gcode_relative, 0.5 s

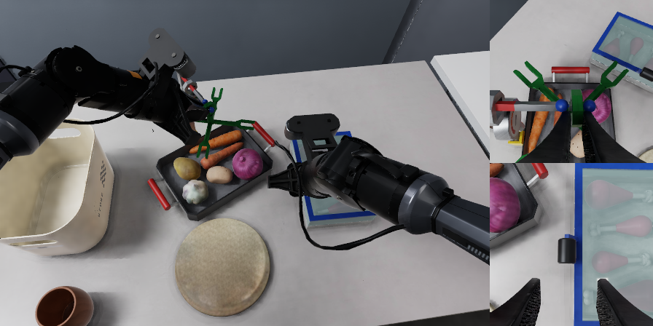R 327 -183 135, 47 -3 -88, -5 -100 0, 42. L 433 -3 227, 34 -64 -69, -89 -46 -1, 8. Camera 60 -30 639, 53 -7 -85, -14 -99 0

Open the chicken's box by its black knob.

T1 G91 G1 X21.0 Y2.8 Z-33.7 A0.0 B0.0 C0.0 S36.2
T2 G91 G1 X0.2 Y-1.0 Z0.3 A-0.1 B0.0 C-0.3 S0.0
